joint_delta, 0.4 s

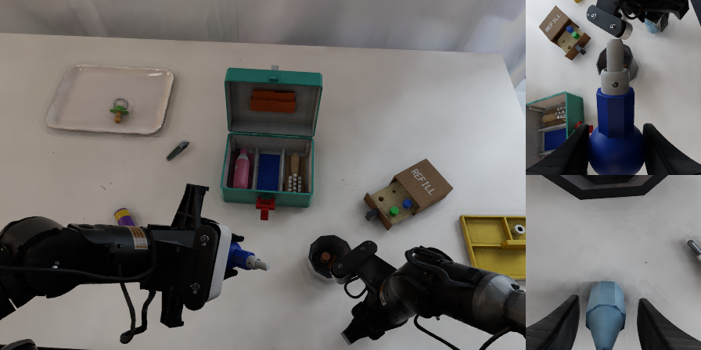R joints 36 84 -26 2 36 4, 132 -175 23, 0 0 -100, 60 -80 0, 43. L joints -46 58 -38 -34 36 86, 162 60 210, 26 -65 -71, -88 14 -45, 37. Camera 6 10 693, 50 2 -87, 5 -100 1

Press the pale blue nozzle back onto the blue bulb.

R500500500500500500457 L500500500500500500463
